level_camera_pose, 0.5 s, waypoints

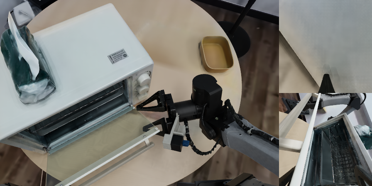R 23 543 158, -98 16 -15, -20 -90 39, 93. L -395 652 172, 79 34 51, 48 -87 -15, 0. Camera 730, 2 92 40, 100 -2 0
R506636289402516485480410539093 L401663293579534551548413485000

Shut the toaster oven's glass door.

R498621298401507507495403522093 L401663293578535551549414485000
